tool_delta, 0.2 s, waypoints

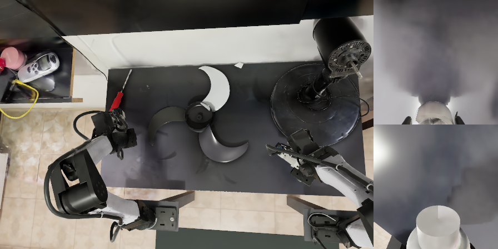R 206 1020 22, 3 100 -5, 58 2 82, 43. L -419 1048 145, -3 98 20, 98 0 17, 33. Camera 1081, -18 97 18, 98 18 0

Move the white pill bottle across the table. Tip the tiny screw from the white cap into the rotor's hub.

R560470487501503545457 L519510466500506498467
